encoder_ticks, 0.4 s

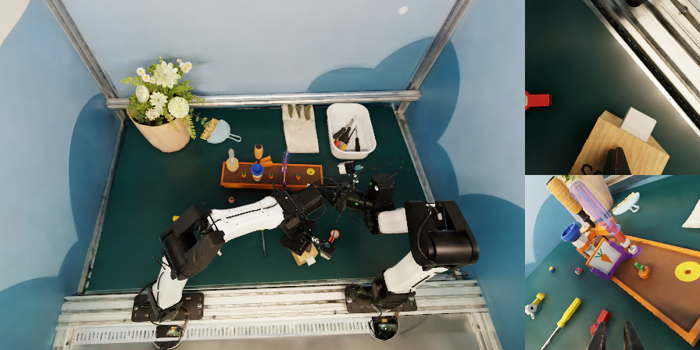R joints 0 96 23 47 -57 14, 326 -168 101, 50 82 -27, 61 -55 -57, 16. L joints -60 116 84 -43 28 65, 143 -105 71, -29 -41 -86, -78 62 -3, 0. Camera -88 44 935, 49 -2 -87, -3 -100 1
2050,3143,2308,2578,1403,2205,16,1370,3372,3003,1556,2364,2785,0

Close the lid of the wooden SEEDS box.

2050,3143,2308,2578,1403,2205,16,1368,3372,3003,1540,2367,2783,0
